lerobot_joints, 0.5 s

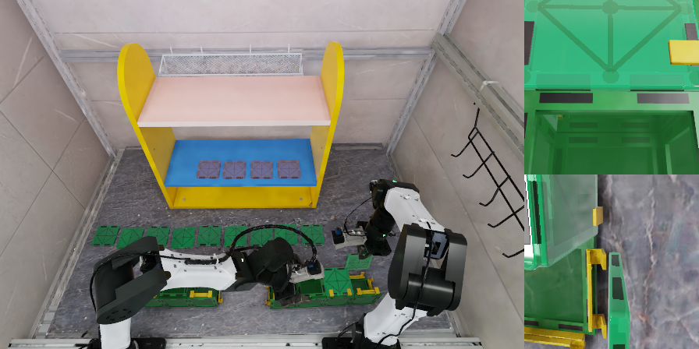R joints -12 96 67 -74 -6 -104, 232 -336 94, -20 16 -97, 98 4 -20, 6. L joints -66 112 63 4 16 15, 156 -164 79, 3 -74 -67, -100 -4 0, 81. Camera -123 -52 888, 64 0 -77, -1 -100 -1
{"right_j1.pos": -12.3, "right_j2.pos": 96.4, "right_j3.pos": 66.7, "right_j4.pos": -74.3, "right_j5.pos": -5.8, "right_j6.pos": -104.5, "right_grip.pos": 6, "left_j1.pos": -65.9, "left_j2.pos": 112.3, "left_j3.pos": 62.6, "left_j4.pos": 4.3, "left_j5.pos": 16.0, "left_j6.pos": 14.5, "left_grip.pos": 87}

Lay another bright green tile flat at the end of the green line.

{"right_j1.pos": -12.0, "right_j2.pos": 95.8, "right_j3.pos": 68.4, "right_j4.pos": -78.0, "right_j5.pos": -5.7, "right_j6.pos": -104.1, "right_grip.pos": 0, "left_j1.pos": -65.9, "left_j2.pos": 112.3, "left_j3.pos": 62.6, "left_j4.pos": 4.3, "left_j5.pos": 16.0, "left_j6.pos": 14.5, "left_grip.pos": 73}
